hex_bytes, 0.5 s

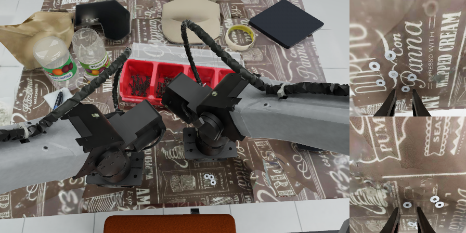R 78 537 159, 0 100 0, 100 0 5, 25. L -98 540 109, 0 100 0, 100 0 -4, 24. Camera 559, 2 90 43, 100 -2 0

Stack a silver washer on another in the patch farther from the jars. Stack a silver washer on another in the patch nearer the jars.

7FF7FF7FA8077FD801BE8800802801800800800BEC
